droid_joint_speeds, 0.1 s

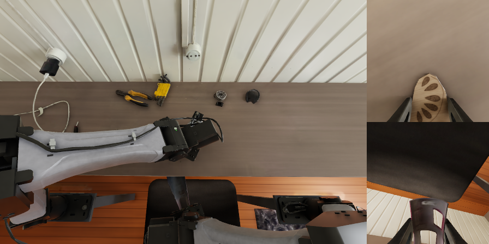R joints 95 127 78 -39 3 -104, -29 -10 -65, 3 2 -100, -32 95 1, 39. L joints -68 123 88 -42 -11 -40, 205 -8 15, 28 -13 -95, -45 -89 0, 48. Camera 57 1 551, 41 1 -91, 1 -100 0

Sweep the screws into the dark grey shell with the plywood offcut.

[0.00, 0.00, 0.00, 0.00, 0.00, 0.00, 1.00, -0.16, -0.13, -0.18, 0.00, -0.03, -0.17, 0.54]
